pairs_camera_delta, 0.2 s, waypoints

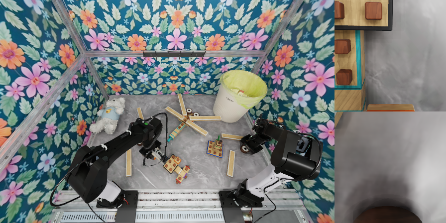R 498 240 803, -2 62 78, 43 71 -55, 50. L -73 246 695, 16 74 65, -63 59 -50, 30. Camera 799, 0 -62 -78

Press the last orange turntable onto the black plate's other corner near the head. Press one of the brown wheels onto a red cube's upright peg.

R: grip=-43 | L: position x=+58 y=+31 z=-30 rotation rx=+0.5 ry=+0.1 rz=-1.9 grip=-30
